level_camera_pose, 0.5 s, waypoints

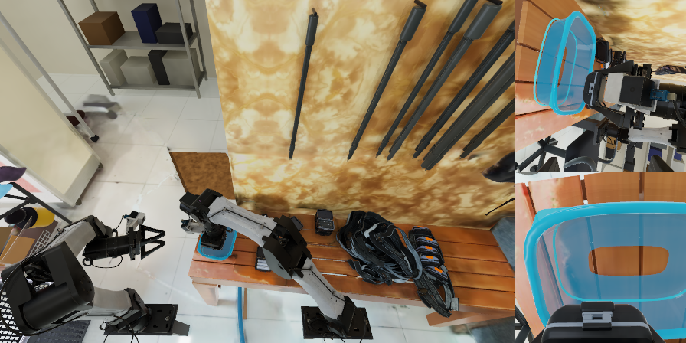R -143 761 313, 0 100 -1, 21 1 98, 61. L -318 691 287, 88 34 32, 31 -94 13, 62. Camera 846, 0 77 64, 100 0 0
R464690328500600499521501598061 L421673322588534532531406513062

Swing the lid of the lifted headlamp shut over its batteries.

R465694328500600499522500597051
